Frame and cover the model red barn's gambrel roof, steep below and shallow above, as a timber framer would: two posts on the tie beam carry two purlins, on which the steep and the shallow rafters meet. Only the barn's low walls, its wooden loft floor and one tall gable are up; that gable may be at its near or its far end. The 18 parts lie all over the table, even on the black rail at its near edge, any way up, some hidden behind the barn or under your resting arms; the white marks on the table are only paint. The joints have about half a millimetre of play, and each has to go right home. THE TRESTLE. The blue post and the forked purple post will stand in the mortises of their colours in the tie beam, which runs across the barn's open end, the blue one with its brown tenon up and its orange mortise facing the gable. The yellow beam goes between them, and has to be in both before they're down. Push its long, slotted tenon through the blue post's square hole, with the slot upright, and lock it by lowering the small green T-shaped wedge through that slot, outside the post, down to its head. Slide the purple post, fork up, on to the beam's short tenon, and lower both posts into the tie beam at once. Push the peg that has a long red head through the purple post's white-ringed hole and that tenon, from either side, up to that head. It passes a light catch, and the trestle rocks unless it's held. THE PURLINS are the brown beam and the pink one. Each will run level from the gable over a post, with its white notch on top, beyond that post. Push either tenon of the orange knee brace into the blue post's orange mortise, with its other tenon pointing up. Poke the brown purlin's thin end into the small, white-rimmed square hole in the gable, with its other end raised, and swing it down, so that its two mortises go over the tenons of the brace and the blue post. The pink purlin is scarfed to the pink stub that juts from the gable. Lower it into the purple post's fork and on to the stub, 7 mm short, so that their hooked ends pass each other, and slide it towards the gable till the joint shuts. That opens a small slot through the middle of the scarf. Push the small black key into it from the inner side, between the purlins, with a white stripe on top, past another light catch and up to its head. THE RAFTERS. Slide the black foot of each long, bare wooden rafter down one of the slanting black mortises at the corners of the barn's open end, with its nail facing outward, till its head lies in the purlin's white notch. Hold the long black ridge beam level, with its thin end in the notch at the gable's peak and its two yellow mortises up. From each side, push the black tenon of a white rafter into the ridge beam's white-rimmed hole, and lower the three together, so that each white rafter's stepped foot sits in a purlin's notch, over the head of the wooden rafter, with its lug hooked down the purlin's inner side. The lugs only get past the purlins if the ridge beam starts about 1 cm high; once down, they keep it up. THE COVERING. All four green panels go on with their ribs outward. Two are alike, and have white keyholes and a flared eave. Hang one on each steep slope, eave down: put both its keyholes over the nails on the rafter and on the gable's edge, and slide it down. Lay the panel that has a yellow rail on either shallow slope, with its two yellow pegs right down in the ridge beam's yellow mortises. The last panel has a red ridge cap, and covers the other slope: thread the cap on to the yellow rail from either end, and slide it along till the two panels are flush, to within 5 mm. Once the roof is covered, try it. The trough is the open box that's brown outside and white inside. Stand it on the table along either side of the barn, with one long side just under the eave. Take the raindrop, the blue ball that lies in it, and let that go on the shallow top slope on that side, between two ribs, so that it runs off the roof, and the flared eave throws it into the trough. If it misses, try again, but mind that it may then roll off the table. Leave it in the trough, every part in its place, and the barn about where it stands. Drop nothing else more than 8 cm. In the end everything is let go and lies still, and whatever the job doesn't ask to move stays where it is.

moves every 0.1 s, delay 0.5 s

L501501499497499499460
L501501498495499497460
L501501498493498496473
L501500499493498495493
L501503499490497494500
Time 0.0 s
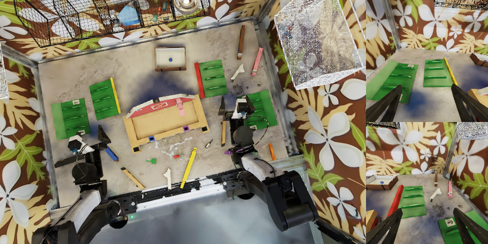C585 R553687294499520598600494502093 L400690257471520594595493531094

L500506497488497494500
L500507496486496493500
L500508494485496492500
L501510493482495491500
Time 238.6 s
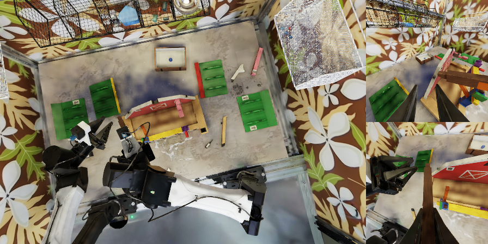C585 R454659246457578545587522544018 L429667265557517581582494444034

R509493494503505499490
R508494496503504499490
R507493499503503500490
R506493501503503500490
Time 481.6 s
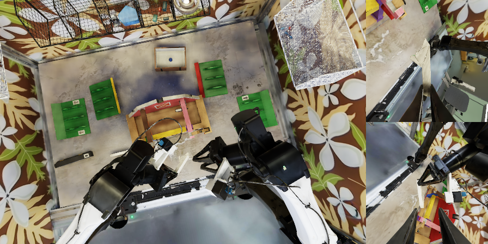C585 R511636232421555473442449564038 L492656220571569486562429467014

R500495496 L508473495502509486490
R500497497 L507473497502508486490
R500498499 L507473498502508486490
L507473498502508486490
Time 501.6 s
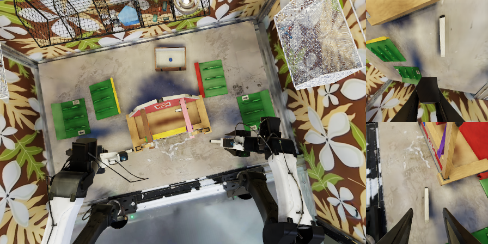C585 R543692247437578505505498600054 L417683235479594527503529404028

R479460500493516497500 L540463509520509489490
R479460501494516497500 L540462509521509488490
R478461502494516497500 L539462507521508488490
R477463503493517497500 L538463506521508488490
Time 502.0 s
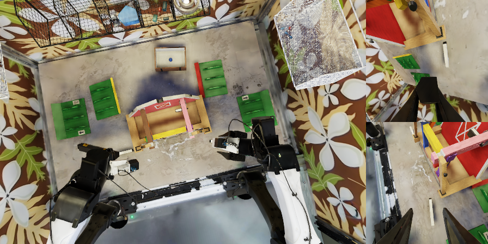C585 R533675245438578503513506599054 L432674235491590543492542410028

R476465504493517497500 L538465505521508488490
R474465504494518497500 L537468504521508488490
R472466504494519497500 L537471502520508488490
R471467504495519497500 L537472501520508488490
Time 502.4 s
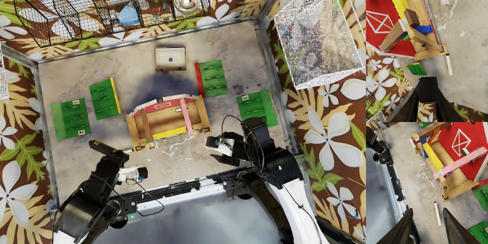C585 R525663243440580504522513597054 L443668234502585553485553416028

R468471506495521497500 L537471500520508487490
R465474506495522497500 L537470499520507486490
R464477506495522498500 L536470498520507485490
R462482507494523498500 L537469497520507485490
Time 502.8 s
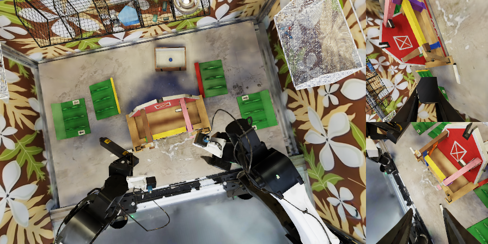C585 R516652242443582503532519593054 L454663232514576563480565427028

R460487507494524499500 L538468495520508484490
R461490506495523499500 L537467495520507484490
R461496506496522499500 L534467496519507484490
R463497506497521500500 L531467497518506484490
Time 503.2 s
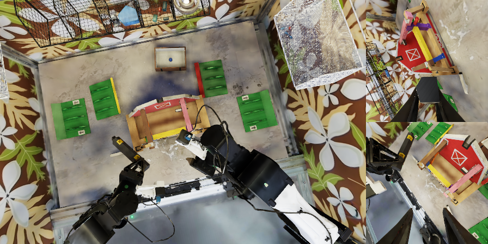C585 R504644241447585504545524586054 L464660229525567570475574438028

R467498507497519501500 L527467498517505485490
R471497507499516502500 L523468498515505485490
R476496507500514502500 L516470500512503487490
R479495506501512503500 L510472502510501489490
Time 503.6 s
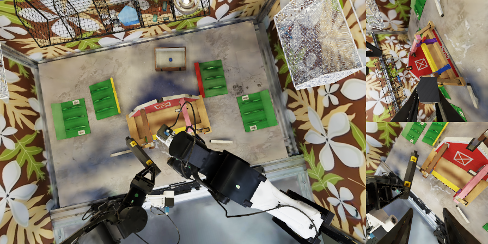C585 R491643240452587504560529575054 L475659225537557574473582450028

R481494506502510503500 L507473503508500490490
R483494506502508503500 L505476503507500490490
R484493506503507503500 L505477503506501491490
R485494505503506503500 L505478502506501491490
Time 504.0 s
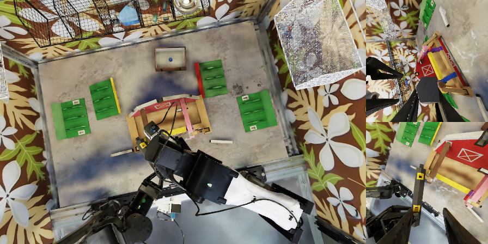C585 R482645240456590505570532564054 L482657223544547576474588460028

R485495505503506503500 L504480502505501492490
R485495505503506503500 L504485501504501493490
R487493506504505503500 L503490501503500495490
R489492506504504503500 L502496501
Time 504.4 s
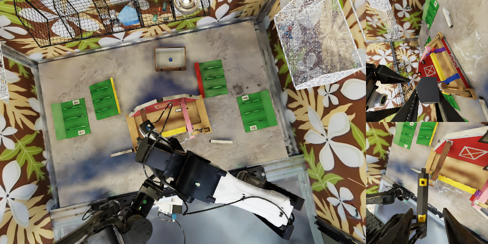C585 R478646240457590505575533557054 L483655223545544577476590463028

R492491505505503504500
R493491505505502504500
R493492505505502503500
R493491505505502503500
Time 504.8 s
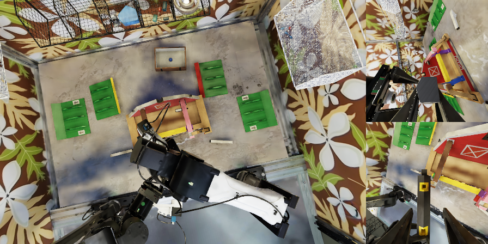C585 R475648240458591505577533554054 L483651224548538579481592467028

R493491505505502504500
R494493504504501503500
R496497504502501502500
R498498502
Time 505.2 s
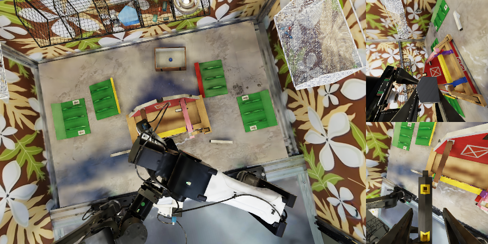C585 R475648240458591505578533553054 L484650224549536579483593468028

R498498501
hold
hold
hold
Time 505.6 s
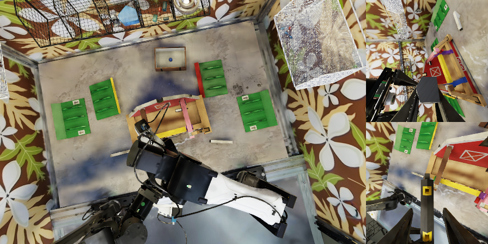C585 R474646241456589509578533553054 L484650224549536579483593468028

hold
hold
hold
hold
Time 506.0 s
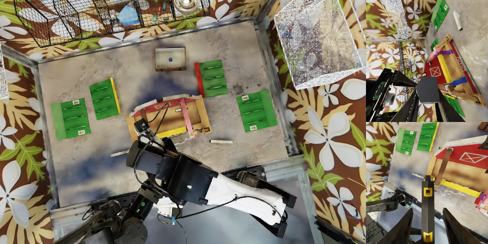C585 R473645241455589510578533553054 L484650224549536579483593468028

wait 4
R498506500
R495511501
R493516502
R492520502
R494516501
R494514501
R494513500
R495515500
R495515500
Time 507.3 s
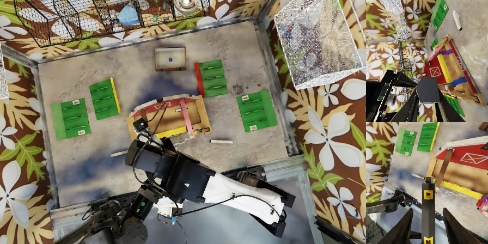C585 R472647241455589510578533553054 L484650224549536579483593468028

R495515500
R495514499
R496512499
R498510498
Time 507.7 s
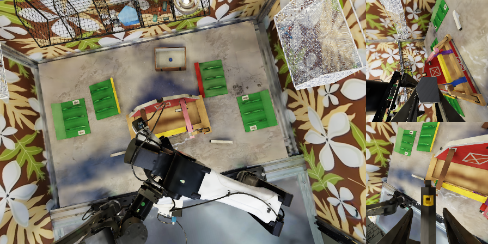C585 R470650242455589510578533553054 L484650224549536579483593468028

R499509498
R500508498
R500509497
R501509497
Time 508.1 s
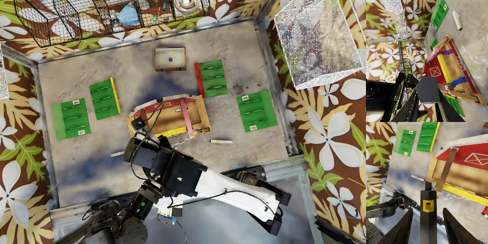C585 R469652243455588511578534553054 L484650224549536579483593468028

R501507497
R500503499
hold
hold
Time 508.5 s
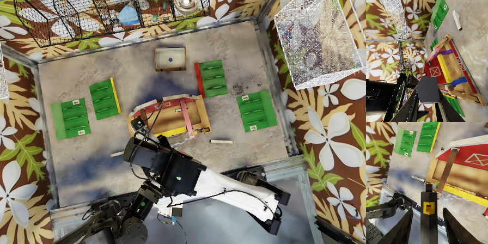C585 R468653243454588511578534553054 L484650224549536579483593468028

R500500500501500500460
R500500500501500500460
R500500500501500500465
R501500500501500500474
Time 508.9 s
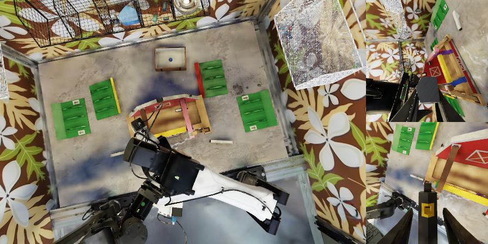C585 R468655242456589510578533553054 L484650224549536579483593468028

R501500500501500500474
R501500500501500500474
hold
hold
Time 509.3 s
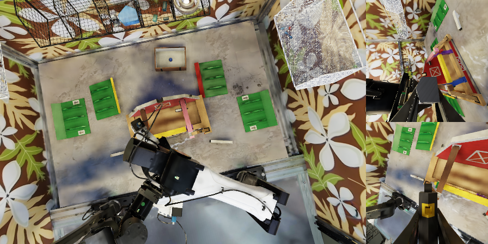C585 R468655242455589510578533553027 L484650224549536579483593468028

R501498501 L501498500
R501498501 L501498500
R501498501 L501498500
R501498501 L501498500
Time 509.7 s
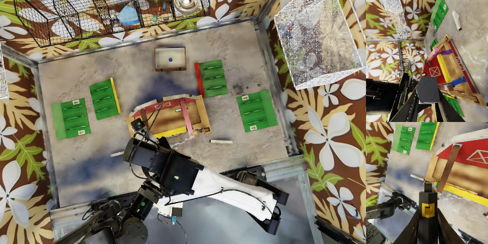C585 R468655242455589510578533553028 L484651224548537579483593468028

R501498501 L501498500
R501498501 L501498500
R501498501 L501498500
R501498501 L501498500
R501498501 L501498500
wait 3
L500500500
L500501500
L500501500500500501514
L500501500500500501513
L500501500500500500511
R500499498
R499499497497499501490
R499499497497499501490
R499499497497499501490
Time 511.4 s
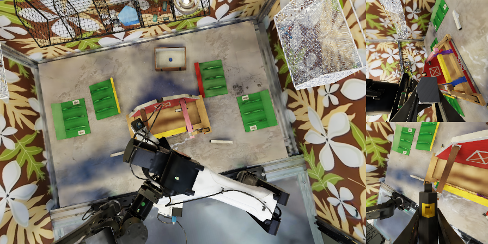C585 R468655242456589512578532553028 L484651224548537579482593468033

R499499498497499501490
R499499498
R498499499
R499499501
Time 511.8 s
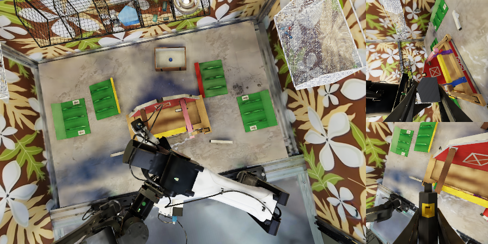C585 R469655243457589514579530553028 L484651224548537579482593468039

R499499501 L500502499
L500502500
L500502500
L499502500
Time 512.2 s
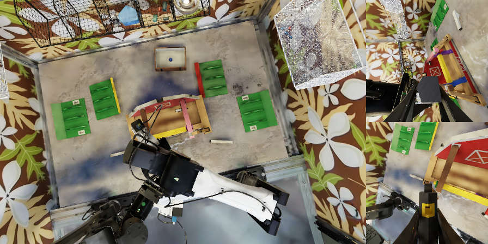C585 R469655242456589511578532554028 L484650224549536580483593468039

L499502500
L499502500
L499502500
L499502500
L499502500
L499502500
L499502500
L500502500
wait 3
L499501498499500501517
L498500496499500501517
L496498493500500501509
L494495492
L493493492
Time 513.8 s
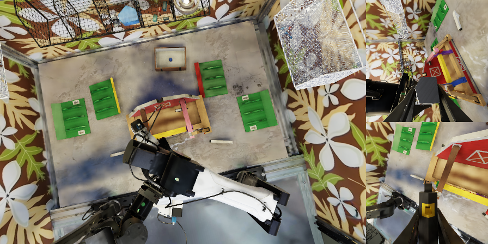C585 R468655242456589510578533554028 L484650224549536579483593468039

L492494492
R506499515503505497490 L493495492
R513499529506509494490 L493494492
R512499527506509494490 L494494495
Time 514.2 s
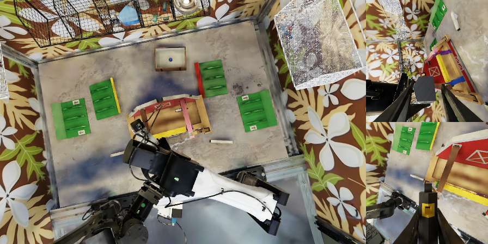C585 R468655242456589510578532554028 L483651222549537579482593468055

R517501531508511491490 L494492495
R520501533509512489490 L494490494
R522501540510514488490 L493489492
R526501544511516487490 L493488493500499498500
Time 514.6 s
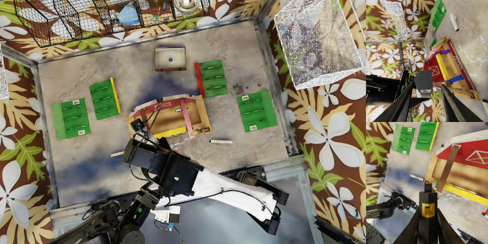C585 R468654243456589511579532553028 L482650219549537579482593468055

R528501546511517486490 L485494494495497496500
R528501544512517486490 L479501495490496495500
R523507542510514487490 L470510494483495493500
R520513540509512489490 L466517492479496492500
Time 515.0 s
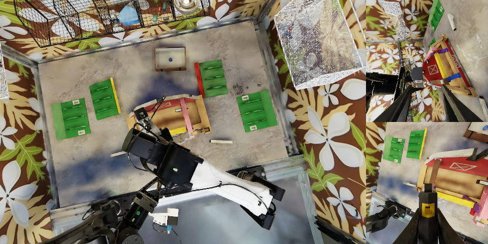C585 R471653253464590522585523547028 L480650217549538579481593468055

R514513528506508492490 L464523490475496492500
R509510516504505494490 L466529487474498492500
R504505507504502497490 L470533486473499494500
R502504504503501498490 L474536486474501495500
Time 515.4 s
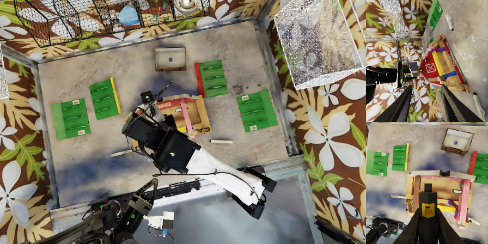C585 R477653267477591536593510535028 L476651215548540578484591463055

R502504503503501498490 L480534485475503495500
R503503502502501497490 L484530484477505494500
R503503502502501497490 L488526484479507494500
R503503502502501497490 L490524484480509494500
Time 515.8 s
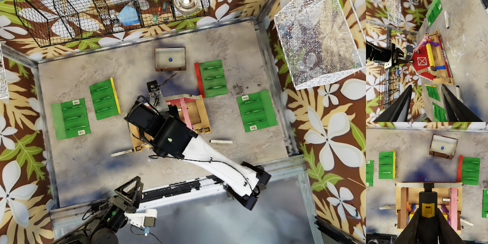C585 R480656275486590541596503527028 L462654214546548574500584445055

R503503501502501498490 L490525485479510492486
R502504500 L490526486478510491486
R501502499 L491529487476510489492
R499497499 L492528488475511487500
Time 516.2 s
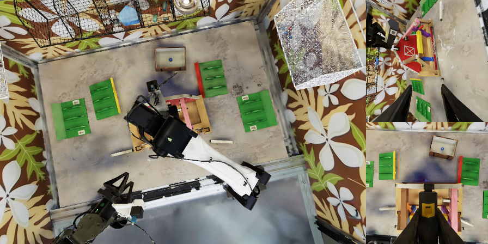C585 R480656276486590542596503527028 L451663214543561566511569429055

R498495499 L492526491476510486500
R499496498 L492523494477509485500
R500496499 L492519499479507484500
R500496499 L491515504481505485500
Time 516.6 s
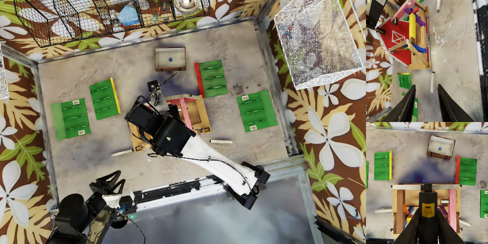C585 R481658276489590543596499526028 L442671215543571556521553418042

R501496499 L488513511487504488500
R501496499 L486514516492503490500
R501497499 L487511518497502492500
R501497499 L487512522501503493500
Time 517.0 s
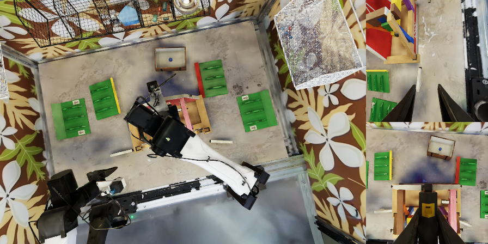C585 R481658276489590543596499527028 L435683215550580533526523406042

R501497499 L488511523503503495500
R501497499 L488509522504502496500
L490507519504502496500
L492504516504502496500
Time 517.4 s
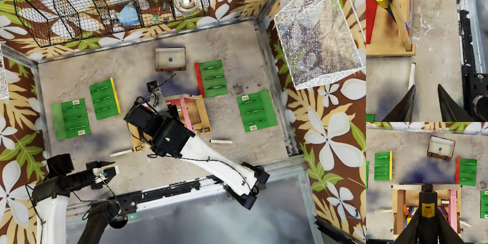C585 R481658276489589543596499527028 L428692219558580517528500404042

L496500511503502496500
L501500508502502496500
L504500506502501495500
L505502505501501495500
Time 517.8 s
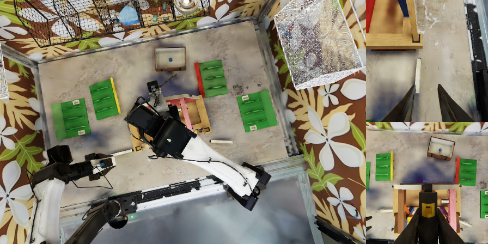C585 R481657276488589544596500526028 L423698225559579515527499404042

L507503504500501495500
L509504502499501494500
L510505501498501494500
L510505499497501494500
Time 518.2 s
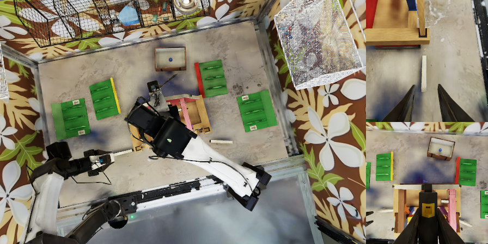C585 R481657276488589544596500526028 L421701228559579517526501404042

L510502497497500493500
L509500495497500493500
L509498494497500493500
L509498494497500493500
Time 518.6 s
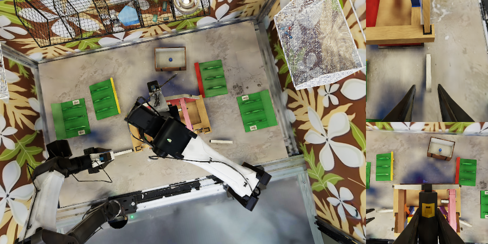C585 R481657276488589544596500526028 L420703230558580519526504404042

L510498494497500493500
L510498494497500493500
L509497494497500494500
L507497495497500495500
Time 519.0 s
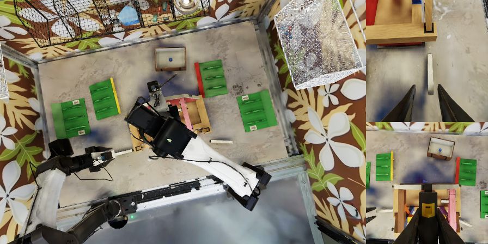C585 R481657276488589544596500526028 L420704231557580519526505403042

L505498496498501497500
L503499497
hold
hold
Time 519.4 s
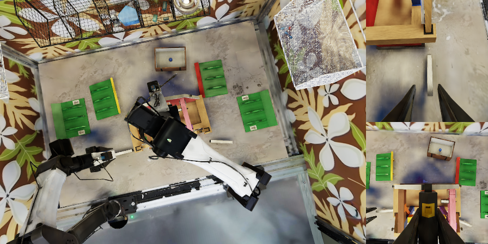C585 R481657276488589544596500526028 L421704231559578519526503403042

hold
hold
hold
L499500501
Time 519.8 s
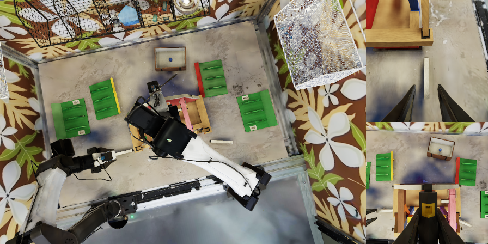C585 R481657276488589544596500526028 L423704230562576517526500404042

L499500501
L499500501
L499500501
L499500501
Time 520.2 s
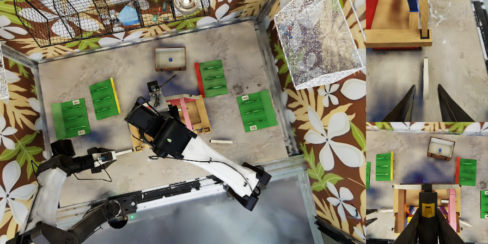C585 R481657276488589544596500526028 L423704230563576517526500403042

L498500501
L498500501
L499500501
L499500501
L498500501
R498502499499499499490 L502507502
R497504497 L506515503
R497505497 L509521504
R497506498 L510523502
R498507499 L508520503
R498505500 L506516504
R496501501 L506513503500497500500
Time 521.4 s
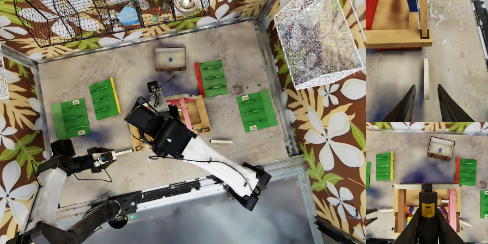C585 R481657276488589543596500526028 L423704230562576517525501403042

R495498502 L506512502499497499500
R495498502 L506511501499497499500
R496498502 L507511501499498499500
R497498501 L507510501
